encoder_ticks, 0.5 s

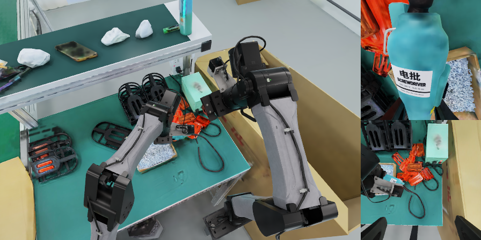R joints -13 76 99 -83 -7 -13, 277 -271 307, 49 2 -87, 3 -100 -1, 92. L joints -46 130 119 -67 -7 65, 359 -107 85, 23 -5 -97, -91 34 -24, 38. Camera -15 -20 818, 48 -21 -85, -41 -91 -1
1897,2914,3173,1098,1973,1904,92,1523,3529,3401,1291,1970,2785,38

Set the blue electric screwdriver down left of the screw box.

1897,2914,3173,1098,1973,1904,92,1528,3404,3328,1261,1962,2788,0
